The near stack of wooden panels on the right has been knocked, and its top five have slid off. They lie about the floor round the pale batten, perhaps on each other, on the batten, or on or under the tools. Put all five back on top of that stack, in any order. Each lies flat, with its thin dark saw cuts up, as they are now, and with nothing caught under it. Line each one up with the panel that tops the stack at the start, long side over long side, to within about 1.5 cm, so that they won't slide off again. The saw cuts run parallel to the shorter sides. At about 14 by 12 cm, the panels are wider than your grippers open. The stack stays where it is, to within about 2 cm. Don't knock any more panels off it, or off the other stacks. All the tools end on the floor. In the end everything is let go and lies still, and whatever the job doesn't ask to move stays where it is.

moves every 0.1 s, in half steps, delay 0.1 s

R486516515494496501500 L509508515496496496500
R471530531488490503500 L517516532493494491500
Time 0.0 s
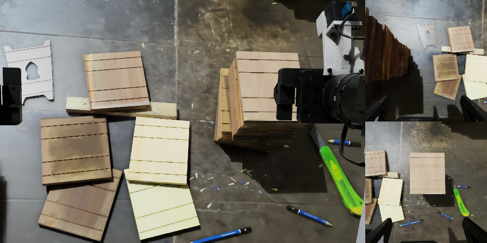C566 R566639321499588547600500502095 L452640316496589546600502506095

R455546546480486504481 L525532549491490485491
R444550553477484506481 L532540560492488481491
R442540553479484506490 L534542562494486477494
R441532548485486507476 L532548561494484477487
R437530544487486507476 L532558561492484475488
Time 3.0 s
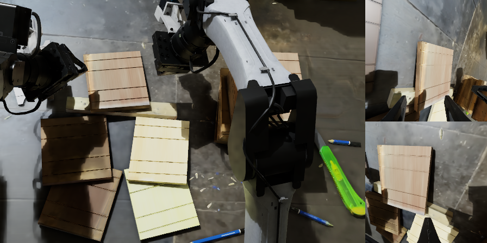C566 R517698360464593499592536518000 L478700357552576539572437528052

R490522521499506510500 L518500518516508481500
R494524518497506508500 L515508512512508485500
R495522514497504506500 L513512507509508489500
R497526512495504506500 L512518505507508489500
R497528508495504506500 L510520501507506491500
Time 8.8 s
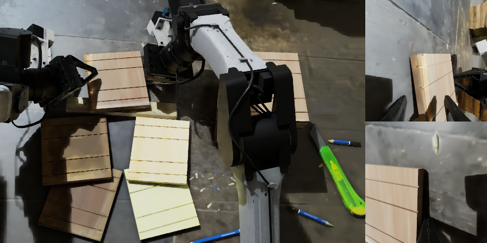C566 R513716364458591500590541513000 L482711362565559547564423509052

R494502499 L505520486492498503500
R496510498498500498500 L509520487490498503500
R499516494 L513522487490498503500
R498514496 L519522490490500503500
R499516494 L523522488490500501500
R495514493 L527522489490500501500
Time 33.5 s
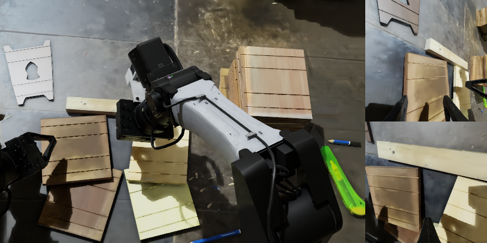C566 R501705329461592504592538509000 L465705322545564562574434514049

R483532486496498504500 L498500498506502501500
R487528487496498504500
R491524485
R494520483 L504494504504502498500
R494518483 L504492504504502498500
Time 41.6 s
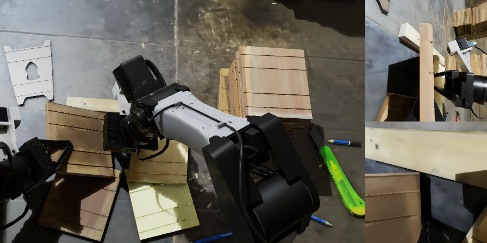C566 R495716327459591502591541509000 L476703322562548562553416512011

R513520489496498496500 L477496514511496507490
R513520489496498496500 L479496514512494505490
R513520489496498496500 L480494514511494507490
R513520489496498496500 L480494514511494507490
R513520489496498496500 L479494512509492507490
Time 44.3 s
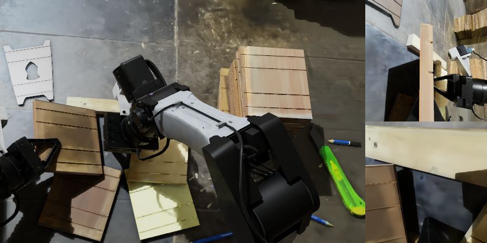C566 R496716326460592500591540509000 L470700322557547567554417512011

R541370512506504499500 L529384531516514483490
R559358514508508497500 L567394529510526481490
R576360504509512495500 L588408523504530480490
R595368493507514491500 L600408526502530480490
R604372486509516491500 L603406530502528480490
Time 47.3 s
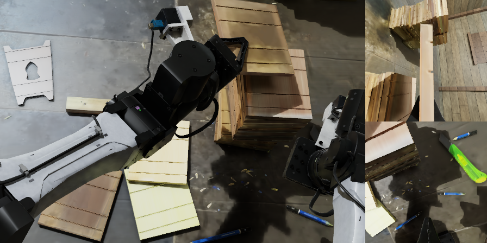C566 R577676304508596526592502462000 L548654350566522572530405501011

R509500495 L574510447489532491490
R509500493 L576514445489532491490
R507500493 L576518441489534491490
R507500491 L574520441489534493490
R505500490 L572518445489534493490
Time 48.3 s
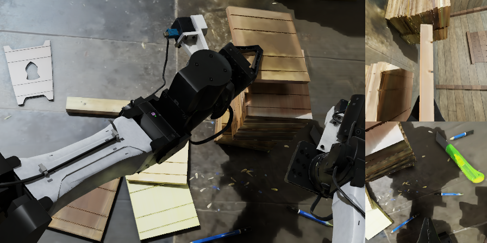C566 R578677303510596527592501461000 L554655348568521570527404503011

L555512449490532495490
L555512449492532495490
L551512453492530495490
L542508458494528495490
L529502471494522495490
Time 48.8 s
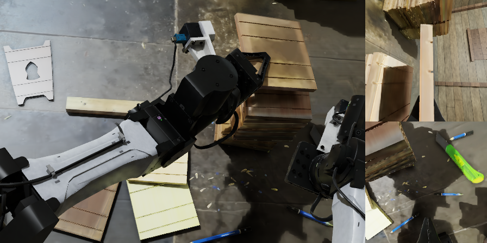C566 R578677303510596527592501462000 L558657345572522566526403503011

L518496480498516498490
L512494485498512498490
L507498491500510500490
L503500494
hold
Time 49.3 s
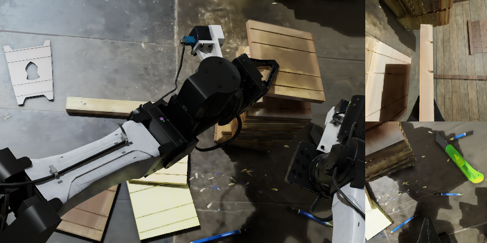C566 R578677303510596527592501462000 L561657342577521560524403503011

hold
hold
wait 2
L498512496504496498490
L497524490507494495490
L495536491506494497490
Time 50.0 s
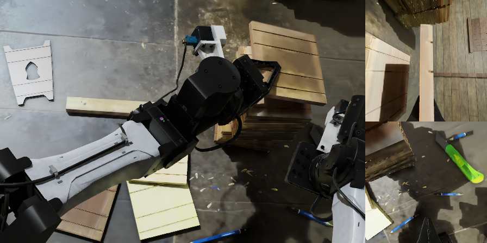C566 R578677303510596527592501462000 L562656342578519559523403501011

L495550493
L498538498
L496536502
L496538500
L496540500
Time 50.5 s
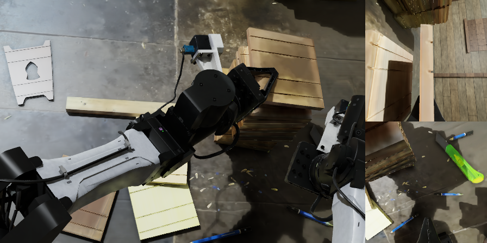C566 R578677303510596527592501462000 L562660341578517560521402500011

L494544499498498502490
L494546499498498500490
L494542497
L494542497498498496490
L492540499499498492490
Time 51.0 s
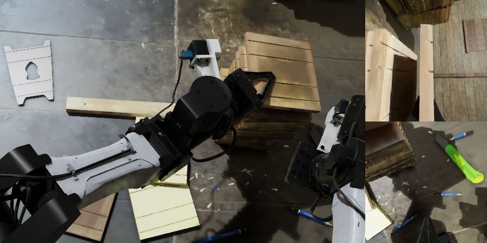C566 R578677303510596527592501462000 L562664341578515560520402499011

L494534499497498494490
L494528499496498496490
L494518497
L492516499
L492522497494496499490
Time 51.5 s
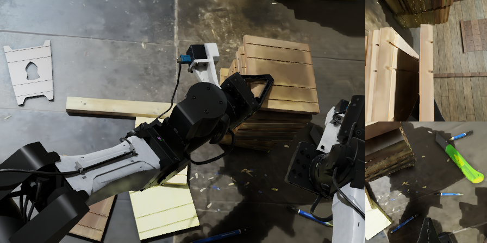C566 R578677303510596527592501462000 L562665341579512561517402497011

L492524497494496499490
L494522497494498501490
L496512502
L498506502
L500506502
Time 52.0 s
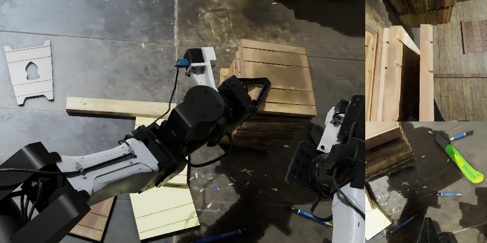C566 R578677303510596527592501462000 L561667340578513561517401500011

L500506502
L500504502
hold
hold
L502490500501500508535
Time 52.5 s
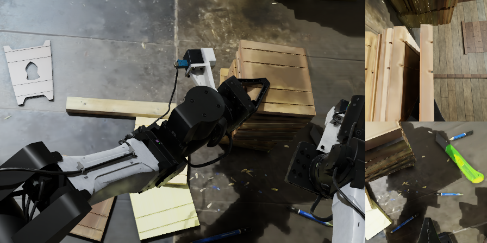C566 R578677303510596527592501462000 L561668340578514561517401500011

L504480500500500516535
L504484500499500532527
L500512498493498550500
L497512494494500556500
L493510491496500560500
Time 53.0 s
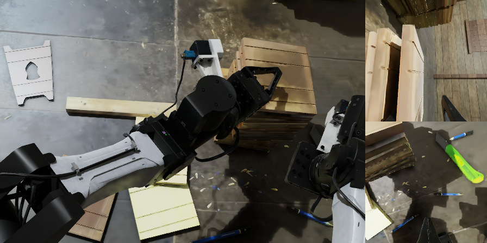C566 R578677303510596527592501462000 L563665342576523561528404501045

L479506490497500554500
L467500489499500548500
L453496489499498534500
L447492489500496524500
L451492491500494516500
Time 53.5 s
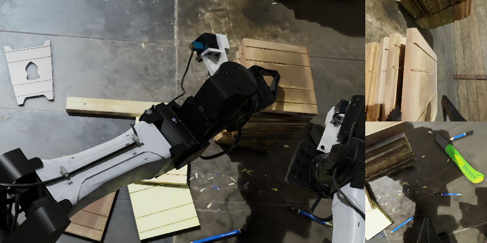C566 R578677303510596527592501462000 L560667341569540561549413502045

L455492491501492510500
L458490496501492508500
L460490498501490506500
L460490500499490506500
L462490500499490506500
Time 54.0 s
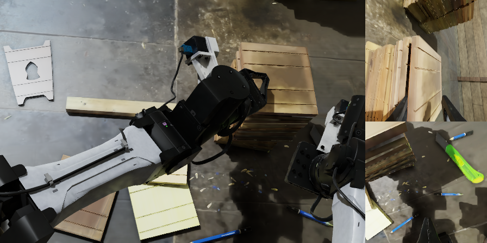C566 R578677303510596527592501462000 L556667340565541563551414504045

L462488500500490504500
L464488500500490504500
L470482499500492502500
L478478500
L480482498
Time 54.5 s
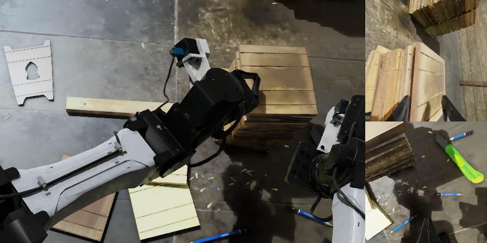C566 R578677303510596527592501462000 L552667340562542566552415505045

L482486496
L482486496
L482486496
L484488496
L490494499
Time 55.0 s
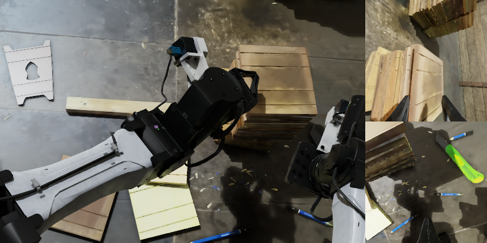C566 R578677303510596527592501462000 L551665340562542567552415506045

L494506499
L498512498
L500510500
L500506500
L502504500
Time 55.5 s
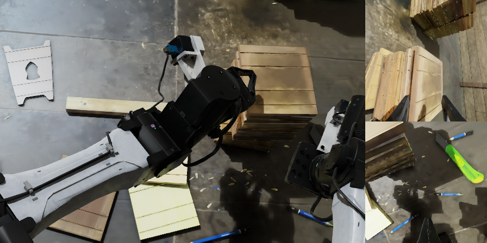C566 R578677303510596527592501462000 L550665340561543567552415507045

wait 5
L492498501500496498500
L480492500500492496500
L466474501503486492500
L456446502505482486500
R481492506500486498500 L439442510500488484500
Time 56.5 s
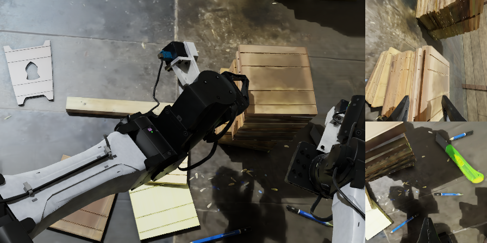C566 R578677303510596527592501462000 L546667339557545569553416511045

R463486510503472494500 L426460519493494485500
R461484510503472494500 L438484518489498491500
R459480508503468492500 L445518503480508494500
R461478504503468490500 L453540483473516493500
R461478504503466490500 L454546473471522491500
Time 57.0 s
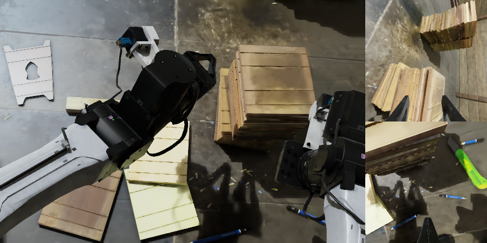C566 R572676305508595529597499476000 L532666343556546569547414519045

R457478504505462488500 L451544469467524489500
R455478504505458488500 L455540463463526484500
R463480504505464490500 L474528459469524485500
R464486502503464488500 L477530451468526481500
R460490502503460488500 L475534445466528479500
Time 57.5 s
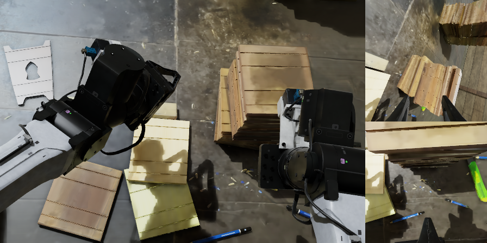C566 R564675306505595532600495499000 L520677340563556554545417533045

R466490503503466490500 L483524452472524481500
R468494501505466490500 L476524455472522479500
R468500503505464488500 L475526449472524475500
R468500503505466488500 L477524449474522477500
R469504505505466488514 L470528455478518476500
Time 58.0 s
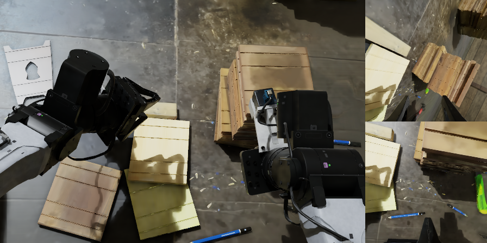C566 R556675306502594534597490522000 L510688333572559536541422547045

R471506507505466488507 L474524457482516474500
R469508509505464488500 L468530457483516472500
R463512510507460489500 L466534462488512475500
R459518512507456487507 L467538467494510477500
R467514513507464489507 L482530474498510482500
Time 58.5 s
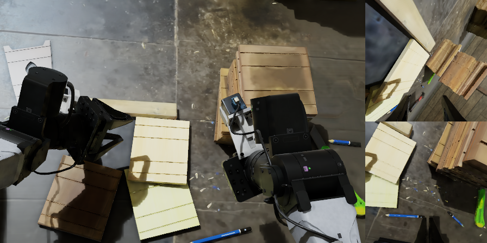C566 R550678306500594534589485543008 L500697326579555528533424556045

R464516515507462489512 L494526481501510486500
R462522520509458487509 L503518490507510489500
R452534519508450485513 L507510493507508491500
R450538519510448485509 L507504495505508492500
R447536523512448485513 L508496497505508492500
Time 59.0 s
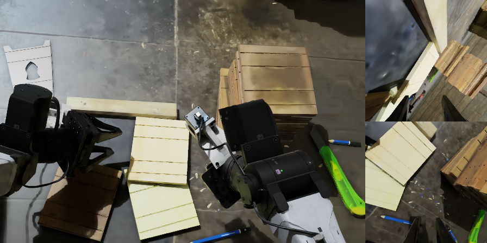C566 R543684307497594535575479562026 L498703324581552527530424557045

R445534525514448485509 L508494497505508494500
R441536524514446485513 L509496495503508494500
R439536524516446485509 L507500493500508496500
R439536522516446485506 L507500495500506496500
R438534520518448486500 L504500496
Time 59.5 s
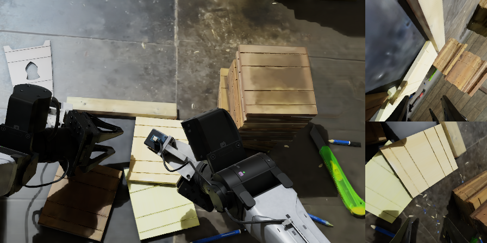C566 R532695308494593536546471584045 L499702324582550526530422555045

R438530518517450488500
R442524516517456490500
R450518517515462491500
R466508515513474495500
R471506511510478497500
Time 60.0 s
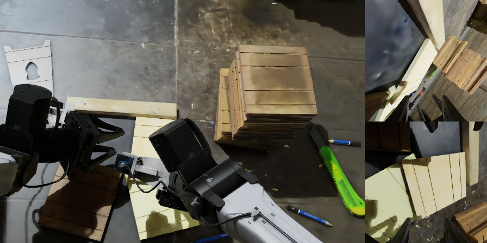C566 R524701310490592539522464591046 L499702324583549526530421554045

R473506507510482497500
R472508503508482497500
R476510502506482497500
R478508502506484497500
R478508502506484497500
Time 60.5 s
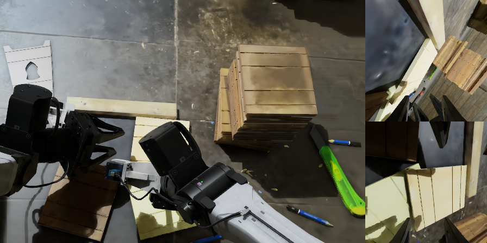C566 R520702310488590541513461591046 L499702324583549526530421554045

R476508500506484497500
R482506502504488496500
R486502503504492498500
R490500503504494498500
R492498501
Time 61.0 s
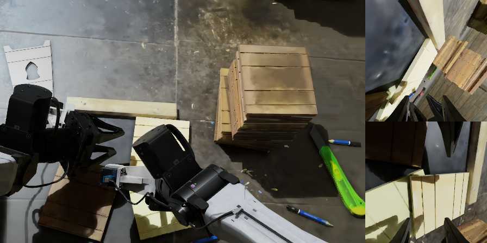C566 R518704310486590542507459591046 L499702324583549526530421554045

R492498501
R494498499
R494500499
hold
hold
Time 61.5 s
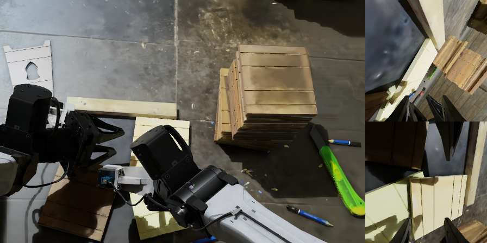C566 R517704310486589543505458590046 L499702324583549526530421554045

hold
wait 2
R492500495 L498504500
R485500492 L496510500
R487510493 L496508500
R492518499 L498506502
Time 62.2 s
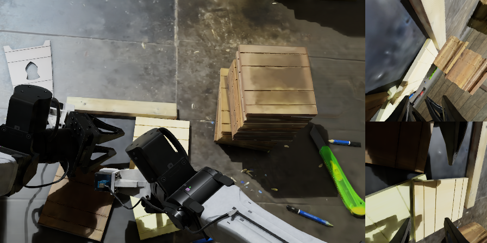C566 R515704309486590542502458591046 L499703324583549525530422555045

R500514504500506502500
R500516504500506502500 L498498504
R498514504502506504500 L498498502
R498514504502506504500 L498498502
R500512504
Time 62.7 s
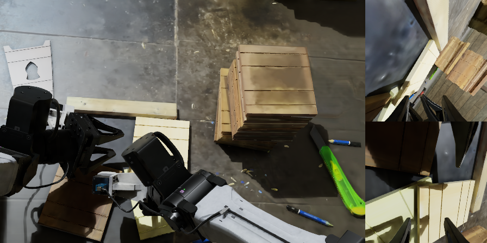C566 R515709309487590542502458591046 L499703324583550526530422555045

R497506510
R497502514
R498500516
R500498518
R502496518
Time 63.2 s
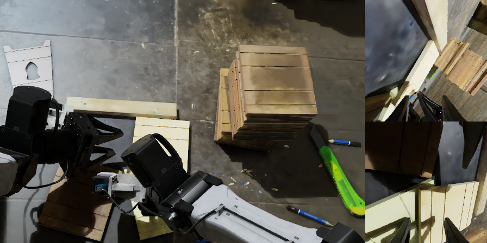C566 R515710310487590542502458591046 L499703324583549526530422555045

R500492518
R499490514
R495490512
R495490512
R495490512
R495490512
R495490512
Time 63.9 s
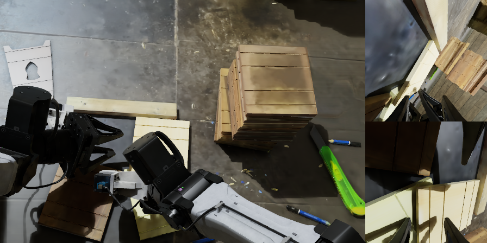C566 R516711311488590542503458591046 L499703324583550526530422555045

R495492510
R495494506
hold
hold
hold
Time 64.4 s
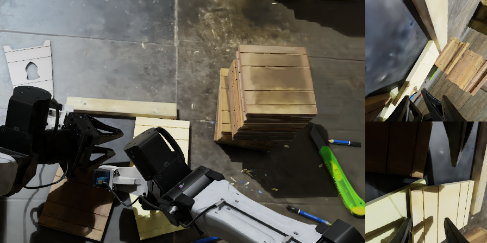C566 R515709312486589543505457590046 L499703324583550526530422555045

R506502501498496500500
R512504501498494498500
R513506509496494498500
R511506513496494498500
R506500517502496498500
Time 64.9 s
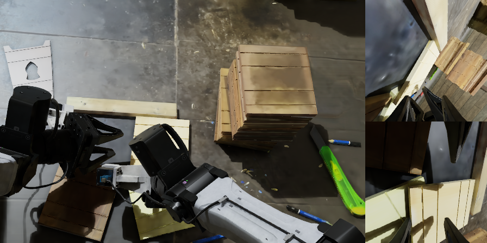C566 R516710313486590541503459591046 L499703324583549526530422555045

R500492520508498501500
R495478534516502502500
R491468547522506504500
R486456555525506507500
R484444561529506509500
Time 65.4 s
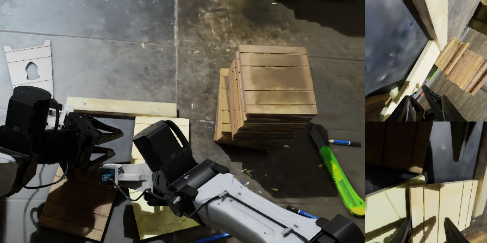C566 R517710313485591539501460592046 L499703324583549526530422555045

R484428563529506509500
R482412562531506511500
R484402563529506511491
R486398563529506511491
R489400567529508509489
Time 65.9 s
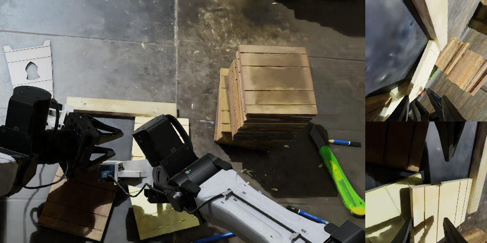C566 R517706314486591538500462592041 L499703324583549526530422555045

R491404571529508507493
R494406580529508507494
R499408588530508505500
R500422582532508505500
R498440576532508503500
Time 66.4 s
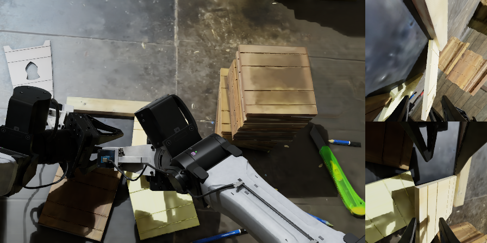C566 R516695317485592536501464593031 L499703324583549526530422555045

R499458566532508503500
R498464562530508503500
R498464562530510503500
R498464562530510503500
R498464562530510503500
R498464562530510503500
R498464562530510503500 L521500508496500502500
R498464562530510503500 L541500514490500501500
R498464562530510503500 L554502520492500501500
R498464562530510503500 L558510520492498501500
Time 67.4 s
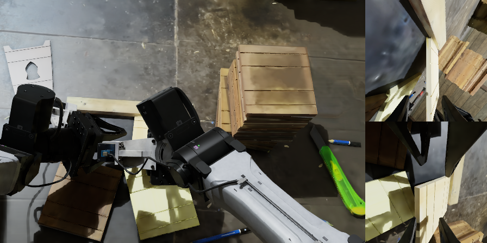C566 R516694318484592536501463593031 L503701325584549524530422554045

R498464562530510503500 L545520517492494503500
R498464562530510503500 L536520518494492503500
R498464562530510503500 L524512521496492502500
R498464562530510503500 L522508522498494502500
R498464562530510503500 L520508522
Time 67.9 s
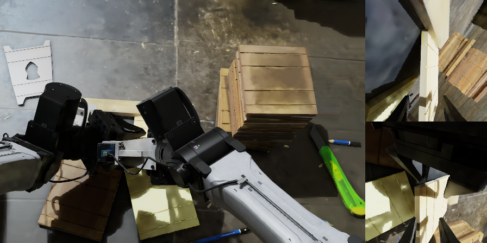C566 R516694318484592536501463593031 L509703325584550523530424557045

R498464562530508503500 L524510519
R498464562530510503500 L526510517
R498464562530510503500 L521512514
R498466562530510503500 L513510515
R500464562530510503500 L507508515
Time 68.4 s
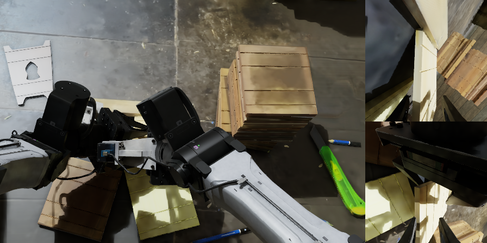C566 R516694318484592536501463593031 L512704326584550522530424557045

R498464562530510503500 L501508512500496502460
R498464562530510503500 L497508512500496502460
R498466562530510503500 L499506512500496502475
R502472562530510501500 L503504514504496502486
R500472560530510503500 L503504514504496502486
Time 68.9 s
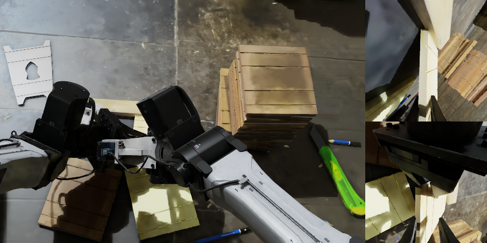C566 R516693318484592537501463593031 L512704325584550522530425559015

R500472558530508503500 L503504514504496502486
R500472558530508503500 L503506514506496503490
R500472558530510503500 L503504512506498503490
R500474558528510503500 L503504512506498503490
R500474558528510503500 L501504514506498503490
R500474558528510503500 L501504514506498503490
R500474558528510503500 L501504514506498503490
R497484530522508502500 L501504512506498503490
R492496501516504502500 L501504512506498503490
R491506473510502501500 L501504514506498503490
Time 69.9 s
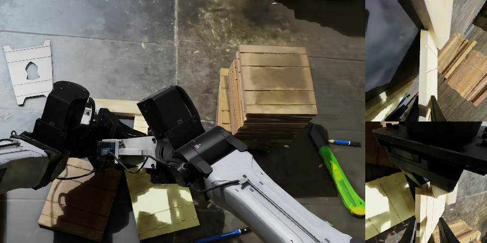C566 R516693318484591538501462593031 L512704326584550522529425559015

R493510469506502501500 L501506512506498503490
R495510451502504500489 L501502512506498505490
R502510442500506500489 L499506514505496507489
R505508430500506500486 L495498514505494509490
R510510425500506498491 L495488514505494509490
